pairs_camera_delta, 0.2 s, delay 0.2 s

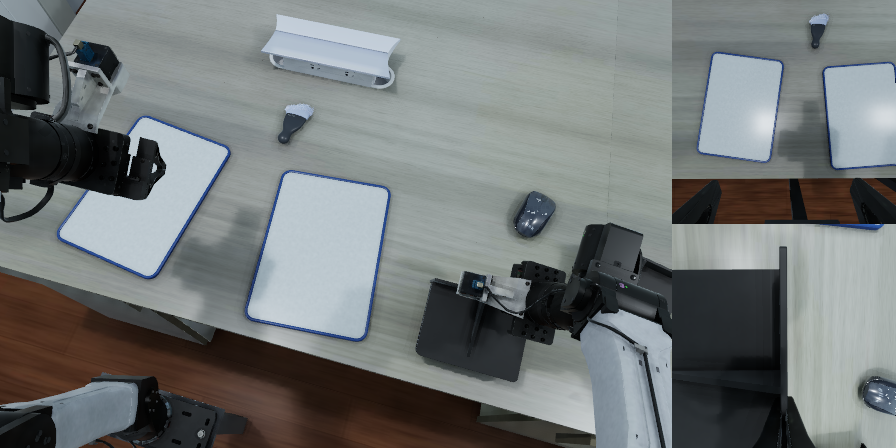R 250 111 721, -27 6 96, 26 -96 13, 4. L -261 -78 578, 11 -6 99, 97 24 -10, 95. Camera 807, 0 -40 -92

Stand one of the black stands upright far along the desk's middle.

R: position x=-2 y=-4 z=-13 rotation rx=+0.2 ry=+0.1 rz=-0.2 grip=-4 | L: position x=+0 y=+0 z=+0
